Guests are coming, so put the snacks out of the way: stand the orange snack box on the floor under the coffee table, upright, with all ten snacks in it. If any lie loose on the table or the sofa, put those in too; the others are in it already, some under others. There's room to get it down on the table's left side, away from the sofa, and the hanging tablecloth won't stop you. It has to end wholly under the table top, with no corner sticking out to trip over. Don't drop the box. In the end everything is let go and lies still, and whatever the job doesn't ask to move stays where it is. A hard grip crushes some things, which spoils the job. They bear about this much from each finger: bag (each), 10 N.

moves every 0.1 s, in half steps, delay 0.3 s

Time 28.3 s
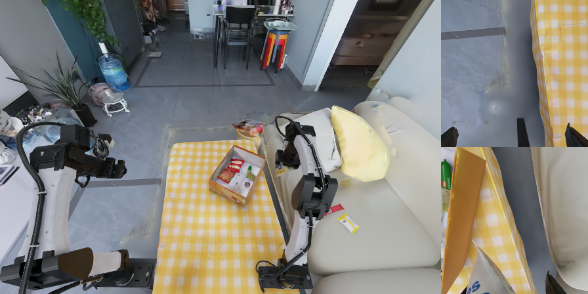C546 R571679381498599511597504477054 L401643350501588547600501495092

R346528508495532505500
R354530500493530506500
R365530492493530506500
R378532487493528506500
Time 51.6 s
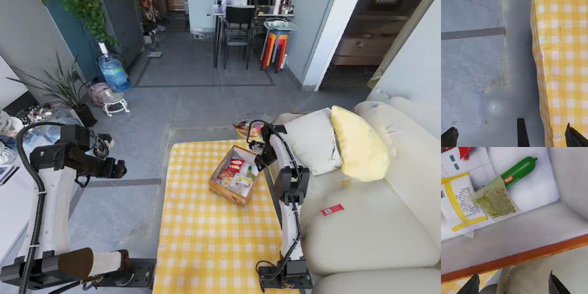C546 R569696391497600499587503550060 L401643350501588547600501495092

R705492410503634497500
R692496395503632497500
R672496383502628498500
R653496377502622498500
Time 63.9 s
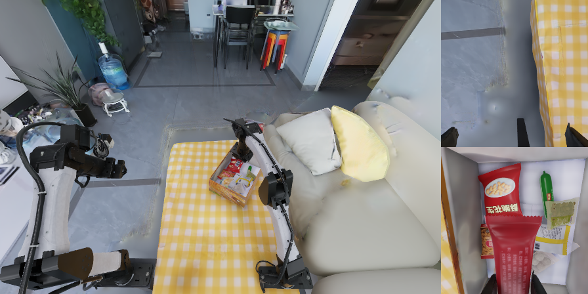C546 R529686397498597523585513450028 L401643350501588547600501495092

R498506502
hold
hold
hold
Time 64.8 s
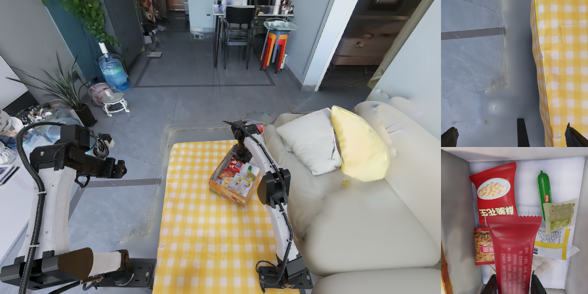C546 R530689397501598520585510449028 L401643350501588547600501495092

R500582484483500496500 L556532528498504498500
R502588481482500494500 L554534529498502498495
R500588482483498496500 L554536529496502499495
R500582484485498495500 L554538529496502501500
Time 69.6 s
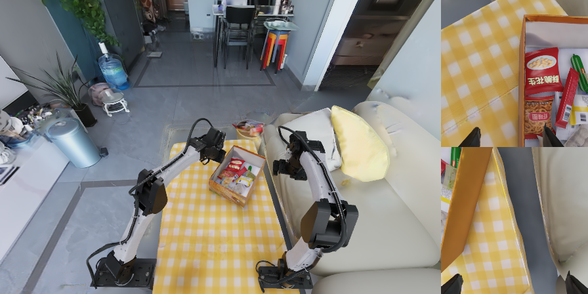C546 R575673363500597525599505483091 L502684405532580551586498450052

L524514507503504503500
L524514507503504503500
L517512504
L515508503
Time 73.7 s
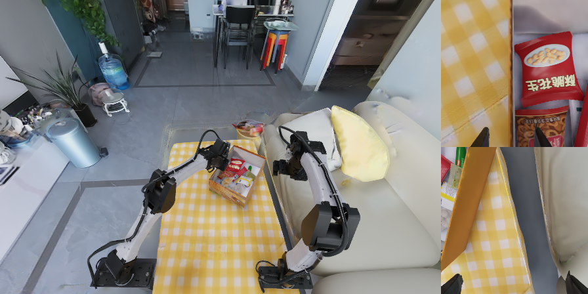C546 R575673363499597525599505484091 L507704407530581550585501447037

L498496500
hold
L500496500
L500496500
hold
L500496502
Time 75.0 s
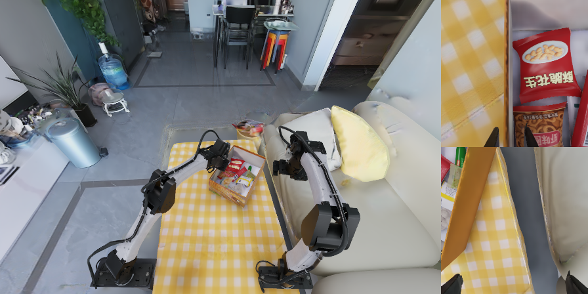C546 R575673363499597525599505484091 L507703406530582549585501447005

L503496505
L503496505
L503496505
L503496505
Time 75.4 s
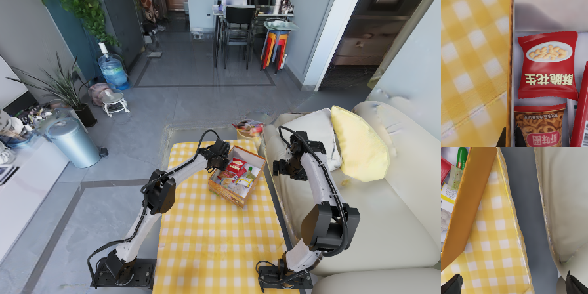C546 R575673363499597525599505484091 L507703406530582549585500447004

L500480502
L498464498
L495444495
L492426492
L492412492
L492400494507500496497
L498406500511500493497
L503412505512500491497
L508418508514498489497
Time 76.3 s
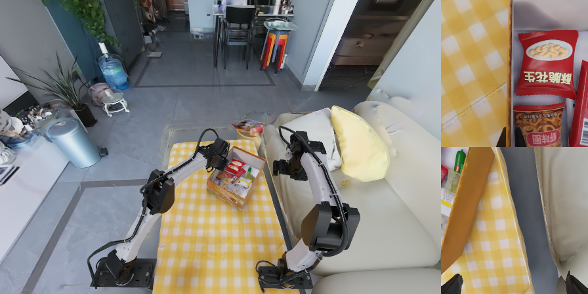C546 R575673363499597525599505484091 L505701403527585545585501447004

L508418508512498489497
L508418508512498489497
L508418508513498487497
L510428510513498487497
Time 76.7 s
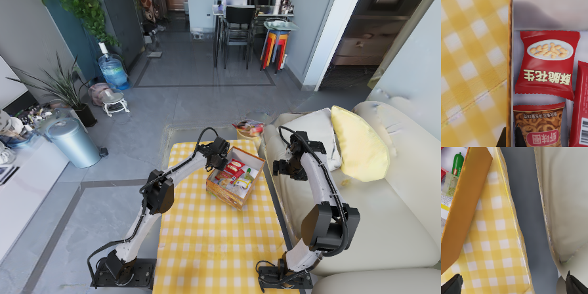C546 R575673363499597525599505484091 L504700402526586544584502446004

L512436506509498486497
L509456502504498491497
L506480501501498494497
L503502497
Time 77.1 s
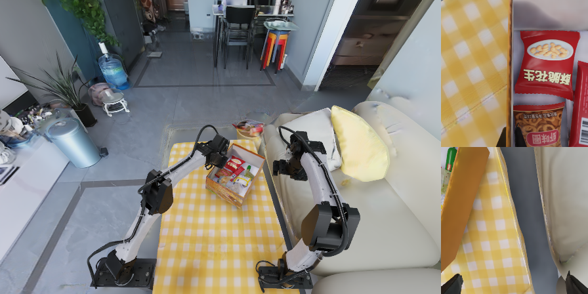C546 R575673363499597525599505484091 L504693403528583549584503446004

L503514495
L501514496
L501514496
L503514495
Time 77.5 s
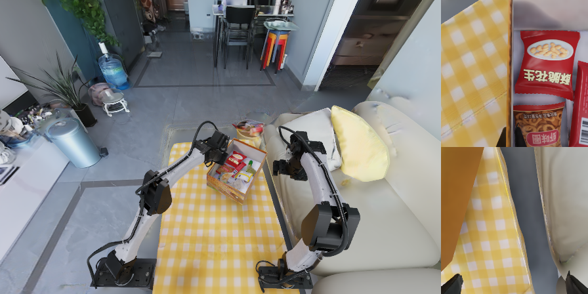C546 R575673363499597525599505484091 L505689404529581551585502447004

L502514498
L502512498
L502512498
L500512498
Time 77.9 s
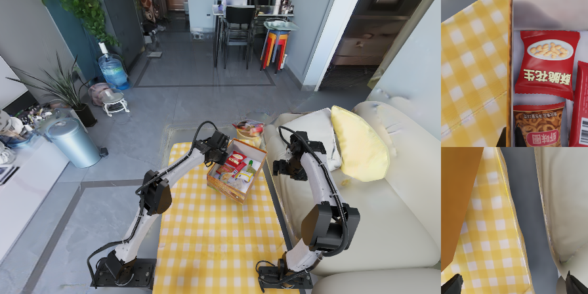C546 R575673363499597525599505484091 L505689404530581550585501447004

L500510500
L500510500
L472510492498496502497
L441510485498492502497
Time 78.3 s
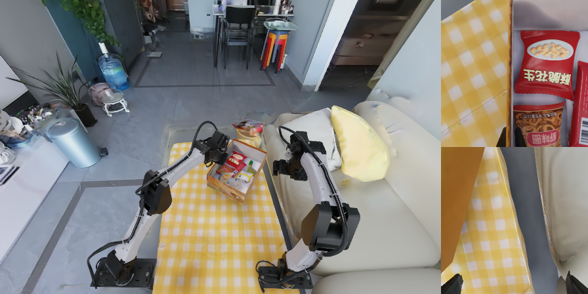C546 R575673363499597525599505484091 L505689404530581550585501447004

L441506483497494503497
L427482486502490500497
L424464491507490496497
L414462481505488497497
L407468480504488499497
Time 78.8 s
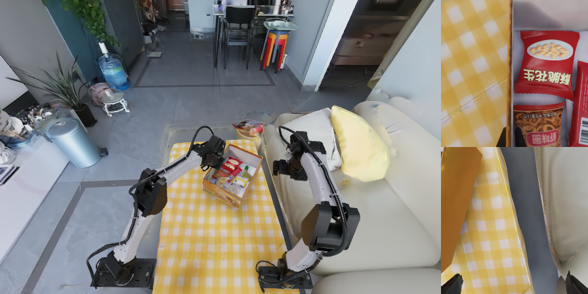C546 R575673363499597525599505484091 L498695401527584548586501450004

L407478480504488499497
L409488480502488502497
L409492478502488502497
L409494478502488502497
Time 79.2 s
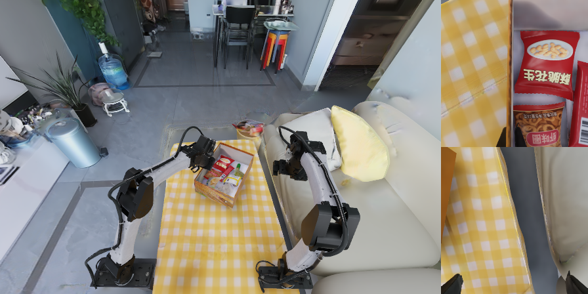C546 R575673363499597525599505484091 L484691397525583551589501455004

L409492478502490502497
L409492478502490502497
L411494477502490502497
L413496477500492502497
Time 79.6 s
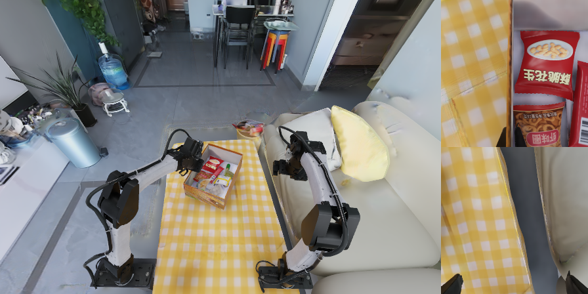C546 R575673363499597525599505484091 L470691393521583552592501462004

L414498474500492502497
L412500475500494502497
L414502474500494502497
L414504474500494502497
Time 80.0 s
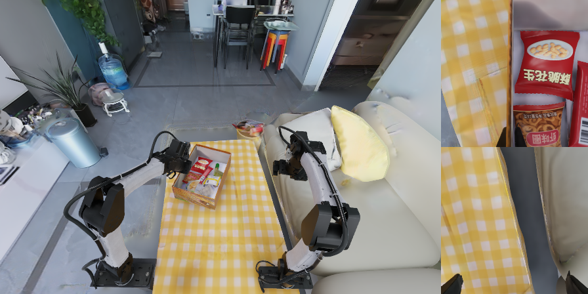C546 R575673363499597525599505484091 L455689390517583554595501469004

L416506472500494502497
L418508471498494502497
L418508471498494502497
L418508471498494502497
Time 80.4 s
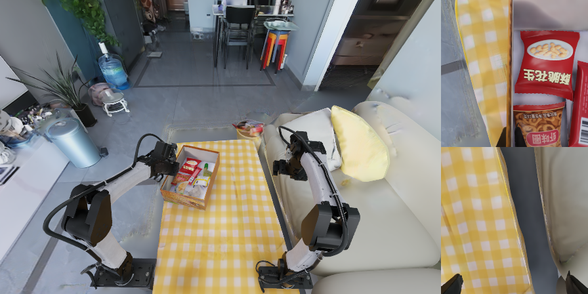C546 R575673363499597525599505484091 L441688386513582555597500476004

L420510471498496502497
L420512471498496502497
L419514469498496500497
L423516468496496501497
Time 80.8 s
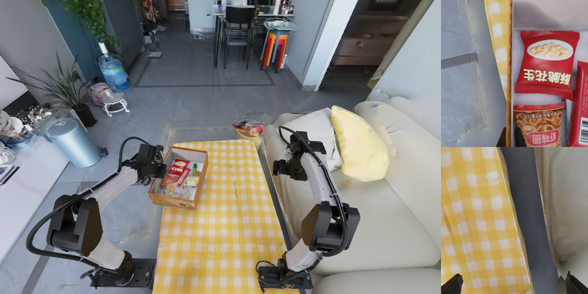C546 R575673363499597525599505484091 L427688382509582556598501483004

L424514470496498501497
L425516470496498501497
L427518465496498501497
L426520463494498501497
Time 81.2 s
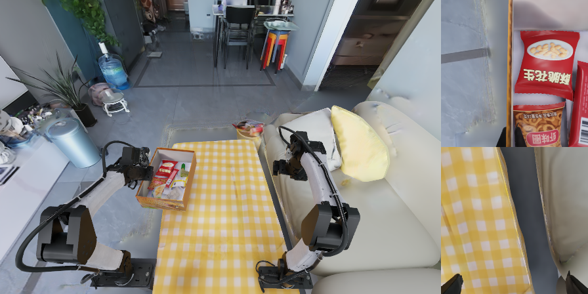C546 R575673363499597525599505484091 L412687379505582558599501490004

L427520465494498499497
L429522467494500499497
L429522467496500499497
L430522464495500497497
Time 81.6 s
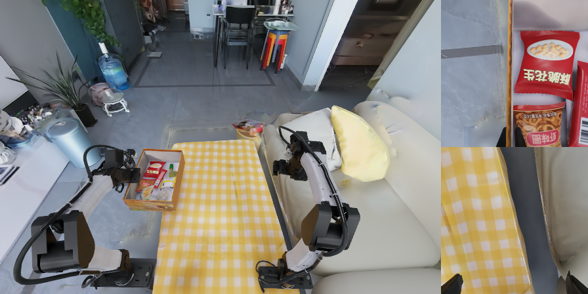C546 R575673363499597525599505484091 L398686375501581558600502497004

L435522466495500497497
L435524468495500497497
L436528469495500497497
L438532469495502495497
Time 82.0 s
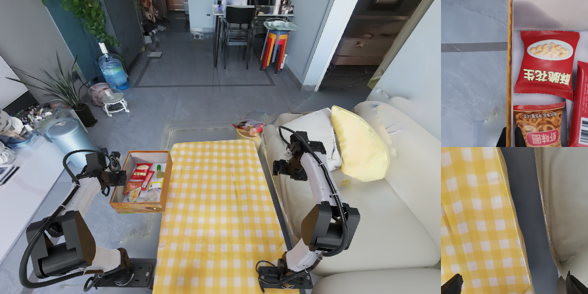C546 R575673363499597525599505484091 L383687371496581558600502504004

L449558475494502493497
L461582482494504493497
L474600485492506492497
L496620480487506489497
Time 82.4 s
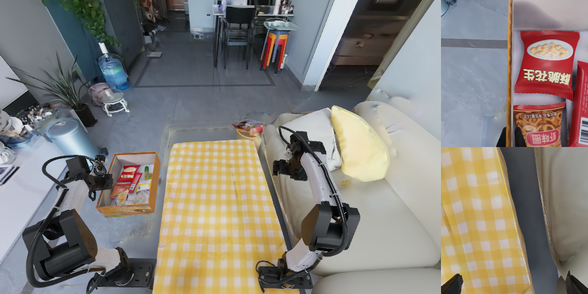C546 R575673363499597525599505484091 L370687366491580559599504510004

L511626483487508489497
L519626485489508488497
L523628483489506488497
L522628481489506488497
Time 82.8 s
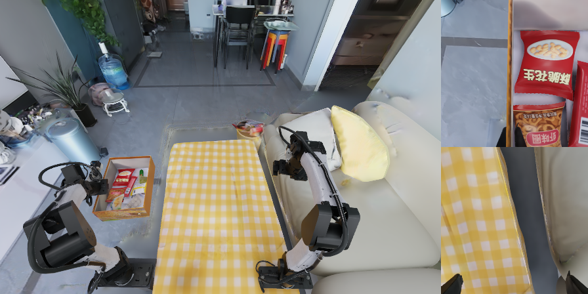C546 R575673363499597525599505484091 L365698366490579560599505510004

L524626478489506486497
L526628478487506487497
L528628477489506486497
L529626475489506488497
